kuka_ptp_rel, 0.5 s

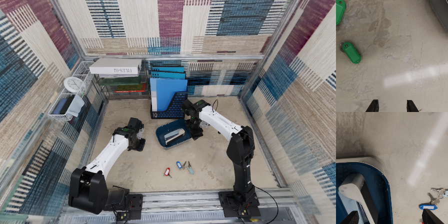R joints 33 119 110 -81 0 104, 335 -88 127, -1 0 -100, -94 -33 1, 75. L joints -15 78 57 -55 0 0, 269 235 110, 23 -6 -97, -25 -97 0, 35. Camera -96 68 892, 62 -1 -78, -3 -100 -1

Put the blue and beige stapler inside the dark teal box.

R: PTP_REL {A1 0.15, A2 0.15, A3 0.35, A4 -0.15, A5 0.00, A6 0.16}
R: GRIP(75.7)
L: GRIP(35.0)
